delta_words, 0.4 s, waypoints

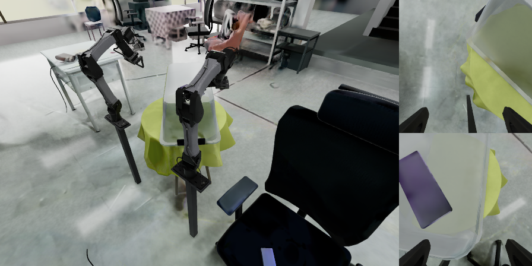R 67 493 937, -15 80 58, 98 4 20, 92. L -417 512 1314, 33 87 35, 74 -1 -67, 92. Camera 820, 0 65 76, 100 0 0

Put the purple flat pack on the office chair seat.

R left 98 down 19 away 67 tipaway 7 ccw 32 tipleft 2
